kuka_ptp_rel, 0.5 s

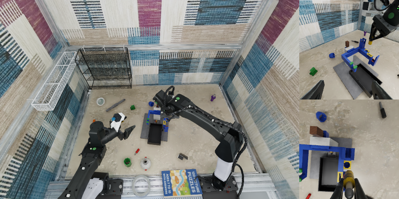R joints 44 106 102 -68 22 48, 340 -67 199, 45 -8 -89, -15 -99 2, 16. L joints -6 48 25 8 41 10, 275 162 226, 65 -73 -21, -75 -66 0, 73. Camera -112 48 915, 62 0 -79, -3 -100 -2

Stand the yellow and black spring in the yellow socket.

R: PTP_REL {A1 0.04, A2 -0.94, A3 -4.68, A4 3.89, A5 0.21, A6 0.37}
R: GRIP(0.0)
L: GRIP(72.8)
